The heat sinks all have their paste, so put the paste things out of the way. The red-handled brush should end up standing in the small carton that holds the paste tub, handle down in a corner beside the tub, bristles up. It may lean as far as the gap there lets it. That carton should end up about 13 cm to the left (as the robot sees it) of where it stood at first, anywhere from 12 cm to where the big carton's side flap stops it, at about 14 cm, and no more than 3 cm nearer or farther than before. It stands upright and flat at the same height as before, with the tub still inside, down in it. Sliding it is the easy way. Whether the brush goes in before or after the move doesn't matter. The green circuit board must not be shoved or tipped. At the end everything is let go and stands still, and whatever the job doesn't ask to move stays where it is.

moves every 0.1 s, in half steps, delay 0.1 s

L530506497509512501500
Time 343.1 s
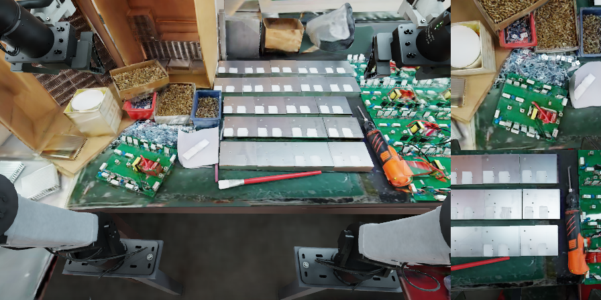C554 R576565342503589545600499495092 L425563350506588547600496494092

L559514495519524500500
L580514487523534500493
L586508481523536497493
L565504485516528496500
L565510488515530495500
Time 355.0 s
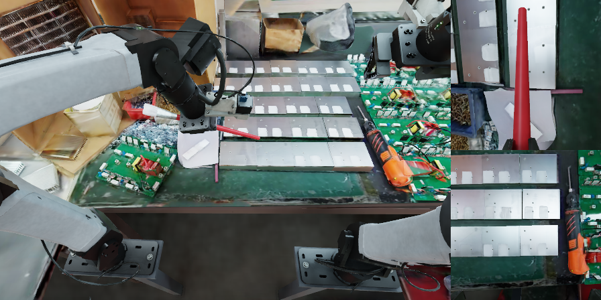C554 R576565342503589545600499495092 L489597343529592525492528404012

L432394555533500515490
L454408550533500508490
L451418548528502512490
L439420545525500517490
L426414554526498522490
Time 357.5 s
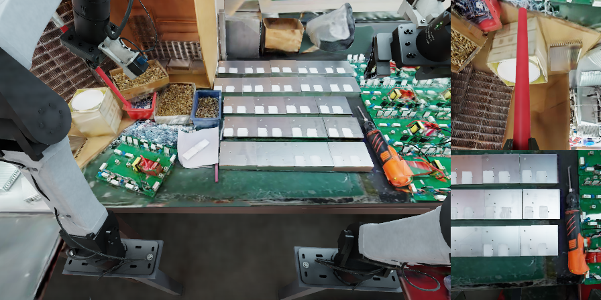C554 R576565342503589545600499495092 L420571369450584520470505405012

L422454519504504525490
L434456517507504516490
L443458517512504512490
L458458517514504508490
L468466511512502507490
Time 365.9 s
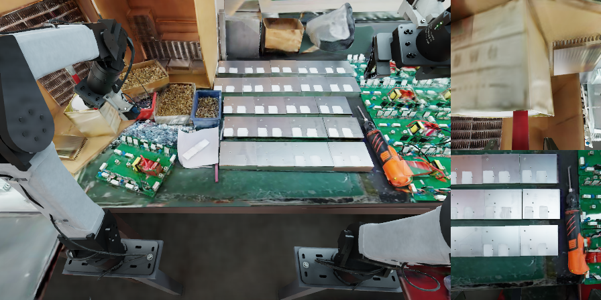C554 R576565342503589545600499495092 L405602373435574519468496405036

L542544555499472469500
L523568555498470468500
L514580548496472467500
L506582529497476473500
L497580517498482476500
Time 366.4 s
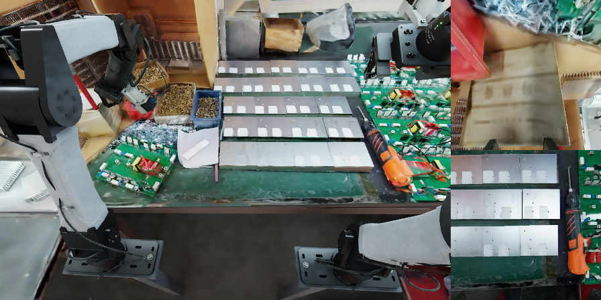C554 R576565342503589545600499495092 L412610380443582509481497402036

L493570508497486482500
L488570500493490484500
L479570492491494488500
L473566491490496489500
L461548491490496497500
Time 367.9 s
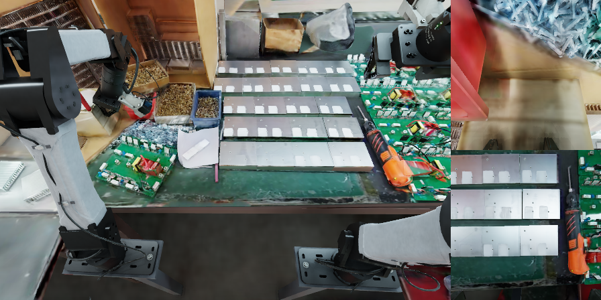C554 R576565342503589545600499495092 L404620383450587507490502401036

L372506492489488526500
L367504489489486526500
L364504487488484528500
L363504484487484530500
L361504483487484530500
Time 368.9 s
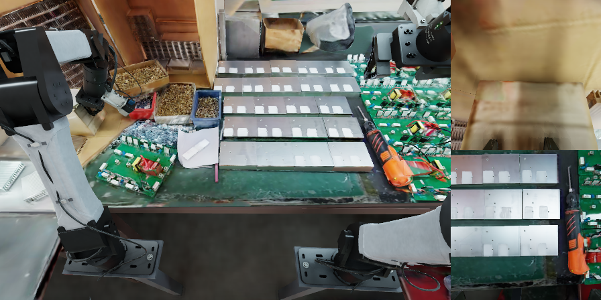C554 R576565342503589545600499495092 L392621385452587506491502400036

L357504471485474529500
L356504468485474529500
L355504465485474529500
L368504464485476529500
L370506460485476529500
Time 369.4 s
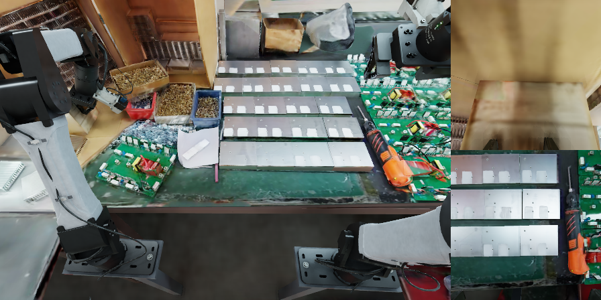C554 R576565342503589545600499495092 L385621387452588505494502400036

L373506460485476529500
L370506460484474528500
L373506460484476528500
L500500500500500500500
L500500500500500500500
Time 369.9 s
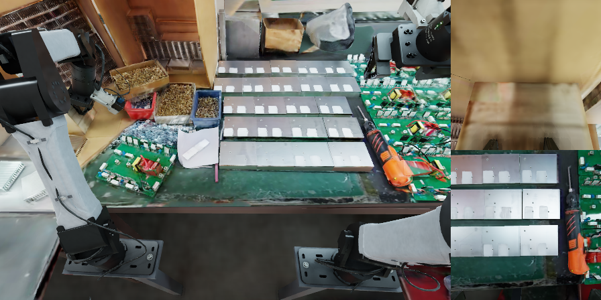C554 R576565342503589545600499495092 L383622387452588503495501400036

L493500496
L490500494
L493498496
L475504483493496508500
L456512472489492514500
L442506468489490519500
L429500467489486522500
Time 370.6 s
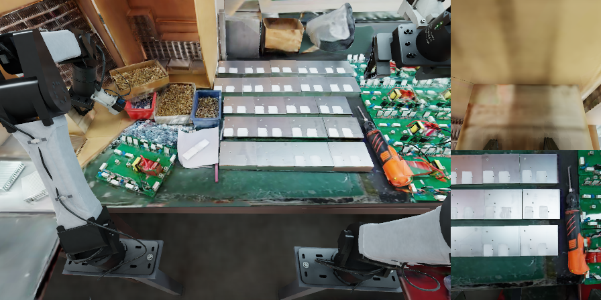C554 R576565342503589545600499495092 L383623386451587503495500400036

L418496465488484523500
L407492461488482528500
L400492461489480526500
L392492462489478526500
L385492462489478526500
L378492463489476526500
L373494464488476528500
L373494464488476528500
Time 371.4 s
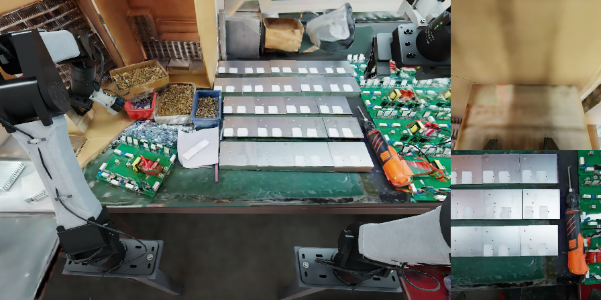C554 R576565342503589545600499495092 L381623386451587502496500400036

L376496462488476528500
L379498461486476527500
L377500460486476527500
L377500460486476527500
L380500459488476528500
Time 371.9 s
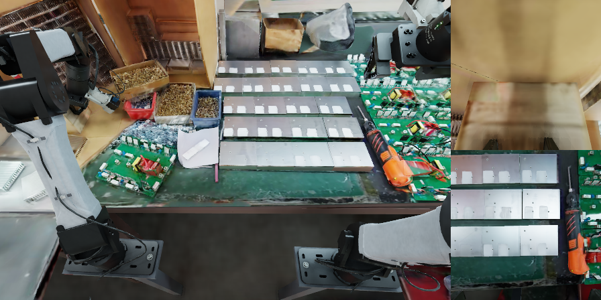C554 R576565342503589545600499495092 L378622387451587501498500400036

L386502458485478529500
L500500500500500500500
L500500500500500500500
L494500499
L489500496
L474508485494496506500
L459516476491492511500
L459514476491492511500
L447508471489490514500
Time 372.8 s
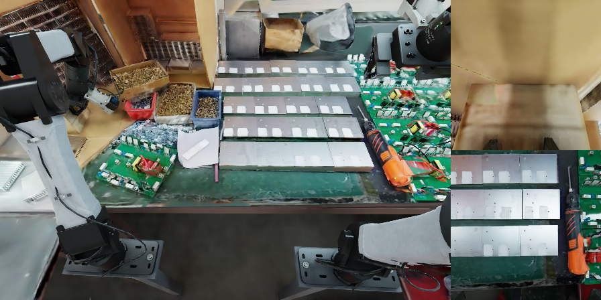C554 R576565342503589545600499495092 L378623387451587501498500400036

L433504467490486517500
L435504468490486517500
L427502466489486522500
L417500463488484523500
L419500464488484523500
L413498462487482525500
L408496459489482526500
L405496460489480526500
L402498461487480525500
L400496461487480525500
L397496462489480526500
L393498460489478526500
L391498461487478525500
L388498462487478525500
L385498462489478526500
L386498461488478528500
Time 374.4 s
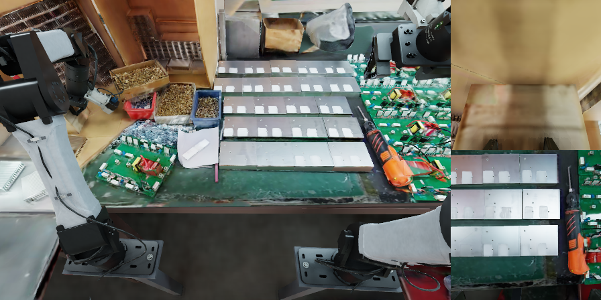C554 R576565342503589545600499495092 L377623387451587500499500400036

L389498460488478528500
L391498461488478528500
L391498461488478528500
L389498460488478528500
L389498460488478528500
L391498461488478528500
L391498461488478528500
L386498461488478528500
L382500460488478528500
L380500459488478528500
L380500459486478527500
L383500458486480527500
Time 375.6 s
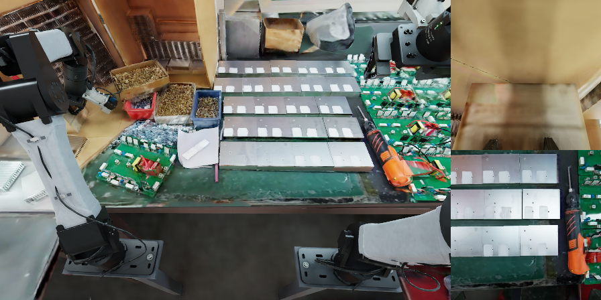C554 R576565342503589545600499495092 L376622387451587500499500400036

L387502459486480527500
L390502458486480527500
L390502458486480527500
L390502458486480527500
L390502458486480527500
L390502458486480527500
L390502458486480527500
L421500465489484522500
L449500472493486517500
L455500473493488517500
L482496480494492510500
L511494486497494505500
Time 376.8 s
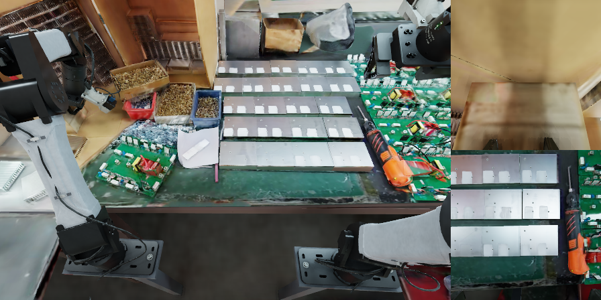C554 R576565342503589545600499495092 L375622387450587500499500400036

L516494489
L532468489501498498500
L547442491
L552414491506502497540
L544398496510500499540
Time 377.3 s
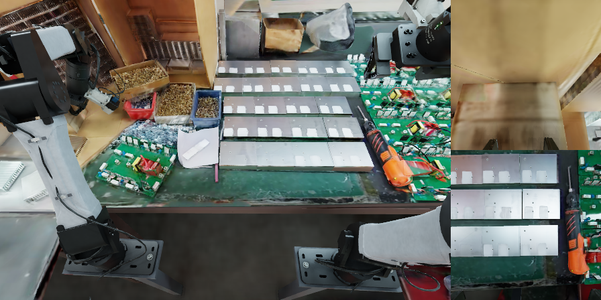C554 R576565342503589545600499495092 L380619384449586496500495400046

L535390500512498500536
L532388501512496500517
L520424505512496500508
L508456510512496500500
L501480505507498500500
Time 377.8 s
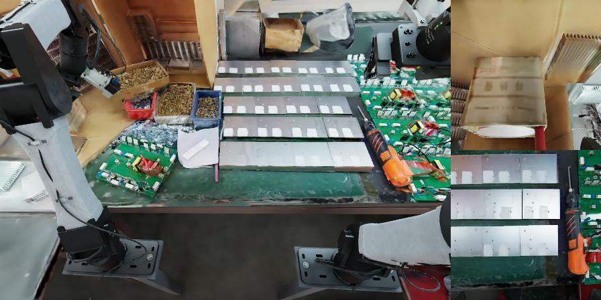C554 R576565342503589545600499495092 L387602382449586498500497400092

L500486504
L500486504
L500486504
L500488504
L501494503
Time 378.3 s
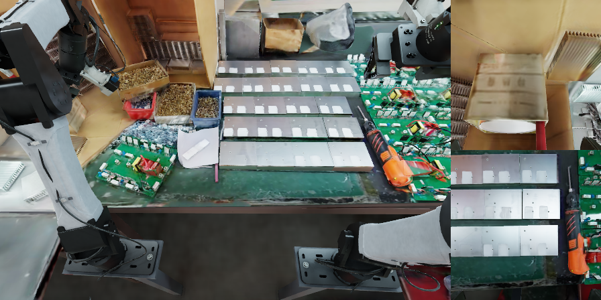C554 R576565342503589545600499495092 L387600382449586499501499400092

hold
hold
hold
hold
hold
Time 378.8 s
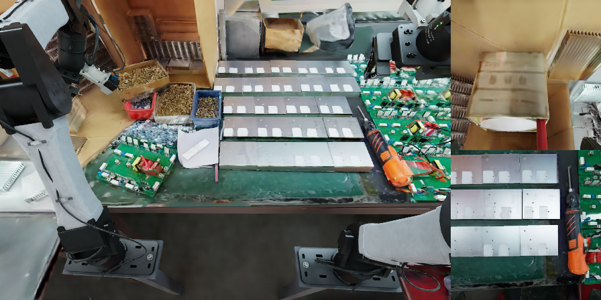C554 R576565342503589545600499495092 L387600383449586499501500400092

hold
hold
hold
hold
hold
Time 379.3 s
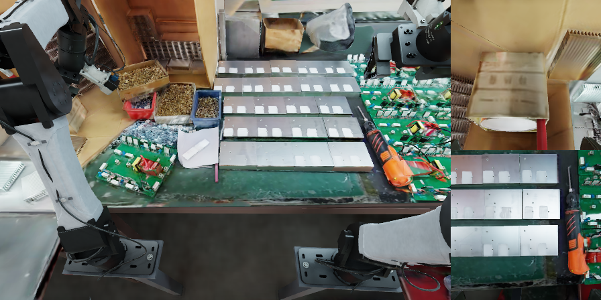C554 R576565342503589545600499495092 L387600383449586499501500400092

hold
hold
hold
hold
hold
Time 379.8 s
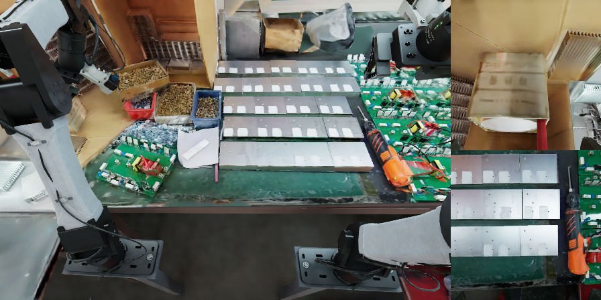C554 R576565342503589545600499495092 L387600383449586499501500400092

done
